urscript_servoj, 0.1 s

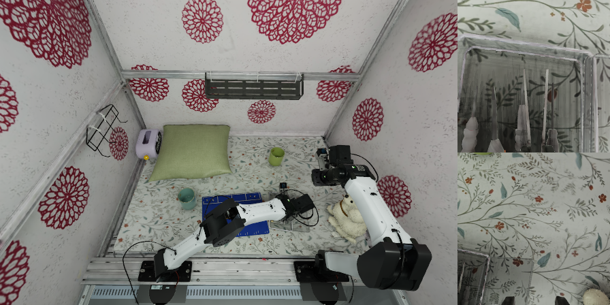R joints -3 74 67 -54 -1 -6, 314 -318 196, 50 -2 -86, 4 -100 5, 27. L joints -70 142 118 -45 -24 -63, 258 -197 32, 52 -18 -84, -8 -98 16, 10. Camera -132 71 868, 66 -1 -75, 0 -100 2
servoj([-0.0578, 1.2948, 1.1772, -0.9432, -0.0208, -0.1057]) # right
rq_move(180) # right
servoj([-1.2136, 2.4712, 2.0680, -0.7925, -0.4223, -1.1052]) # left
rq_move(227) # left

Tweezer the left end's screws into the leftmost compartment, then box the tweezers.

rq_move(178) # right
servoj([-1.2170, 2.4783, 2.0831, -0.7876, -0.4380, -1.1120]) # left
rq_move(224) # left
